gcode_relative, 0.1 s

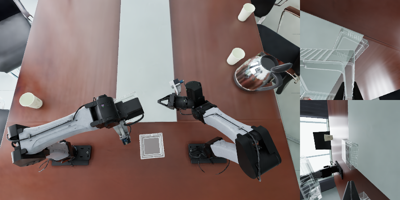R 237 -103 108, 18 88 -43, -1 -44 -90, 1. L 155 86 196, 26 8 -96, -36 93 -3, 12. Camera 4 -40 874, 30 -2 -95, -1 -100 1

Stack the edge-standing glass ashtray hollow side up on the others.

T1 G91 G1 X0.4 Y-0.1 Z-0.2 A0.0 B0.0 C0.0 S0.8
T2 G91 G1 X0.0 Y0.0 Z0.0 A0.0 B0.0 C0.0 S0.0
